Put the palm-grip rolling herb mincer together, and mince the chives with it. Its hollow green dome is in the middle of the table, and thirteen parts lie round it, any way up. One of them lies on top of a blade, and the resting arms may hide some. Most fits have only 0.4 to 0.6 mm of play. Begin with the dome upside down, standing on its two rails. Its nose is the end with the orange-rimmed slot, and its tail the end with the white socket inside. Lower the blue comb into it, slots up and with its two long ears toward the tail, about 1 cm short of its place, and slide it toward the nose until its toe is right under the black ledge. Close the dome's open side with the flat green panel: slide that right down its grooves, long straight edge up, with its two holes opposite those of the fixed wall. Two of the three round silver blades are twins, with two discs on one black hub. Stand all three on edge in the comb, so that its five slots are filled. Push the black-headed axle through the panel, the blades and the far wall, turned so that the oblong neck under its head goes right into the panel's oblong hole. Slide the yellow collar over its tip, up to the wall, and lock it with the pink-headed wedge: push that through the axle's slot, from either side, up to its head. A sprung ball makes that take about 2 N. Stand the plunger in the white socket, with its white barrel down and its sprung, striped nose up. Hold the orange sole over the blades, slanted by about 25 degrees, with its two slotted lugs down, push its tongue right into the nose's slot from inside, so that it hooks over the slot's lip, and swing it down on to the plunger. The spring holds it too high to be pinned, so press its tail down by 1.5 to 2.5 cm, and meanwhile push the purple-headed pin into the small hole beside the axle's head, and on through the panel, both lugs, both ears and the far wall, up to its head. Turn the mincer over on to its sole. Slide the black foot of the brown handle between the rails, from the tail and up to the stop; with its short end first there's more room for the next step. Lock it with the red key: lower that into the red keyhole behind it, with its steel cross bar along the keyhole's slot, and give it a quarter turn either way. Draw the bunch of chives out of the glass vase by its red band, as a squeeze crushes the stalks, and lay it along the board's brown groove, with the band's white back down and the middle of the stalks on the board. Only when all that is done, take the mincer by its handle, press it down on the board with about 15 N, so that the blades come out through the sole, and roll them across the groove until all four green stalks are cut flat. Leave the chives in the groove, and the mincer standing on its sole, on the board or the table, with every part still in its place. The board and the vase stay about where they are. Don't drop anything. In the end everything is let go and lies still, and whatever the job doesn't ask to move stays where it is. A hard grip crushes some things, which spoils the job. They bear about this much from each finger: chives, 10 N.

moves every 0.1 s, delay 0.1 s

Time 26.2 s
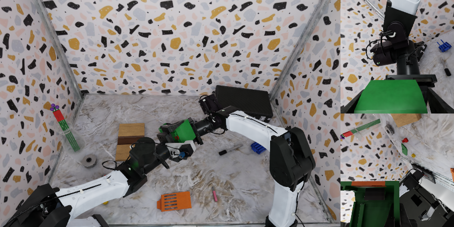C548 R509664359411536473545573449006 L518646355577500564544572447087

R498507500504501497495 L467500480495499500500
R497514501508501494495 L464504488489496501500
R495529503517503486495 L465514507480490501500
R495541505524504479495 L467522522474486501500
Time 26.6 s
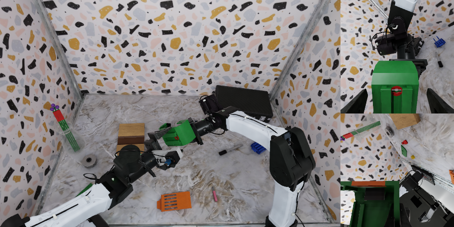C548 R509666360411538475546574450006 L508647350575505566546569444087

R496548508531505473495 L468526529469482500500
R499546511536505471495 L467518530470480498500
R506541517540504469495 L463508528472477496500
R513539517541504466495 L458497530476473495500
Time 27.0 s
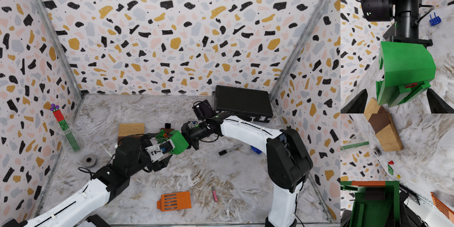C548 R507679362421561491560572465006 L499664355564537568550547428087

R521534518542504463495 L454487531480469494500
R523526519543503463495 L456490524480470494500
R531523519542503459495 L452482524484467493500
R533515520542504459495 L454483519484468493500
